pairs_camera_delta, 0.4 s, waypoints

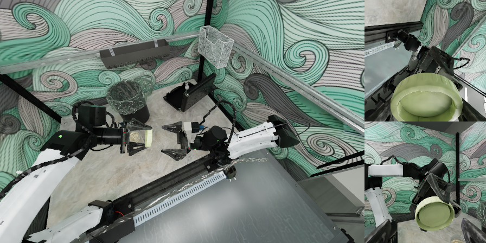R -64 62 454, -91 -18 -36, -7 -81 59, 95. L -131 60 467, 93 7 36, 21 -91 -35, 77. Camera 720, 0 -59 -81

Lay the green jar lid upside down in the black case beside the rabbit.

R: position x=-1 y=+2 z=+2 rotation rx=+0.1 ry=+0.3 rz=-0.5 grip=+1 | L: position x=+11 y=+0 z=-22 rotation rx=+6.4 ry=+7.2 rz=+1.4 grip=-40
